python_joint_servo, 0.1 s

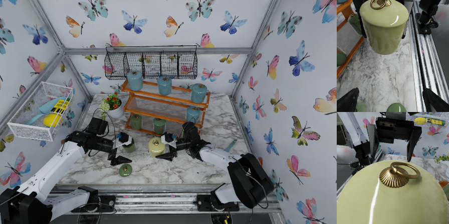R joints 30 81 36 17 -64 -30, 207 -10 186, -10 98 -19, 99 12 8, 78. L joints -16 66 54 -56 51 60, 186 118 198, 2 -81 -59, -100 -4 3, 88. Camera -122 -59 872, 63 -1 -78, -1 -100 0
right.servo_j([0.519, 1.410, 0.636, 0.299, -1.116, -0.518])
right.gripper.move(0.078)
left.servo_j([-0.279, 1.151, 0.939, -0.973, 0.886, 1.052])
left.gripper.move(0.088)

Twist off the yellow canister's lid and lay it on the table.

right.servo_j([0.514, 1.449, 0.712, 0.135, -1.237, -0.673])
right.gripper.move(0.037)
left.servo_j([-0.352, 1.271, 1.089, -0.993, 0.876, 1.060])
left.gripper.move(0.089)
